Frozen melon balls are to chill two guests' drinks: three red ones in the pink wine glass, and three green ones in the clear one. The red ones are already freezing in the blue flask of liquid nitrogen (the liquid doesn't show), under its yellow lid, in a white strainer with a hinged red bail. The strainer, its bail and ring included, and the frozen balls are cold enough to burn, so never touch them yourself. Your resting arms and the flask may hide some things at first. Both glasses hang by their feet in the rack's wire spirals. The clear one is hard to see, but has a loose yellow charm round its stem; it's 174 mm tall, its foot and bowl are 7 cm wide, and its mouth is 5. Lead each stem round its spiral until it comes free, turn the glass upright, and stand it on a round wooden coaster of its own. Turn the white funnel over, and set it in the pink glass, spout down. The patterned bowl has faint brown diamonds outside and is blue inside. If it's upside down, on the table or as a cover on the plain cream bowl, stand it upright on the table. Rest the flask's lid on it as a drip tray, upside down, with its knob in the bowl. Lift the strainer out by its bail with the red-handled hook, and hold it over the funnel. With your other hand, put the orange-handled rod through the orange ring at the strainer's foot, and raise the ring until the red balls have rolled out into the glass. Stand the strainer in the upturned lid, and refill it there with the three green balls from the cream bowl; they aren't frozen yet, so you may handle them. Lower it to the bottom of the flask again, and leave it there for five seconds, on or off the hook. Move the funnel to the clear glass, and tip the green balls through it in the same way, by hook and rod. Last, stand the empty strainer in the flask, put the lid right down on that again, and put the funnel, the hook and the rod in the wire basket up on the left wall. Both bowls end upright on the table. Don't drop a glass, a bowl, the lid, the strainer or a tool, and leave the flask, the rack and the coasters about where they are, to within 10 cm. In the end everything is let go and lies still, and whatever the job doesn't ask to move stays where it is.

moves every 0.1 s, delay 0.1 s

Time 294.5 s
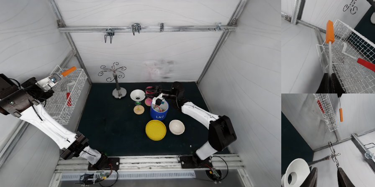C550 R511640373401499515507407537035 L390602357490539592548582470006

L488496499501496501494
L491496500501497501495
L493497499
L494497499
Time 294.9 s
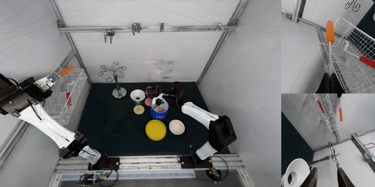C550 R511640373401499515507407537035 L388602357489539592548583471006

L494497499
L495498499
L496499499
L497498500
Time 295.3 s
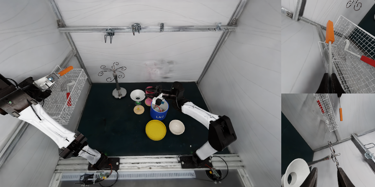C550 R511639373401499515507407537035 L387602357487539591549583472006

L499498500
hold
hold
hold
